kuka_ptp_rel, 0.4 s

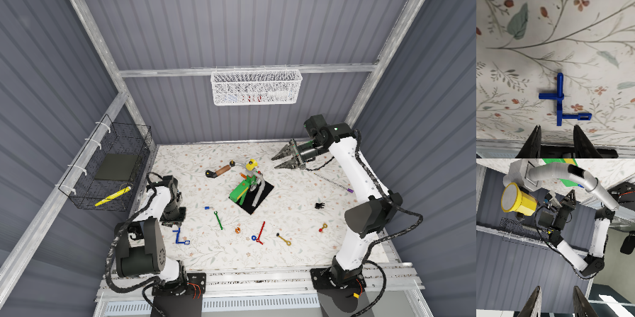R joints 14 107 119 -86 -66 92, 315 -68 342, -11 91 -39, -94 -22 -25, 32. L joints 6 87 55 -66 -4 7, 210 341 66, -14 6 -99, -2 -100 -6, 33. Camera -118 74 898, 64 -1 -77, -3 -100 -1

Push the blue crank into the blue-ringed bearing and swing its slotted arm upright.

R: GRIP(31.9)
L: PTP_REL {A1 0.02, A2 0.26, A3 0.08, A4 -0.15, A5 0.17, A6 0.44}
L: GRIP(32.0)
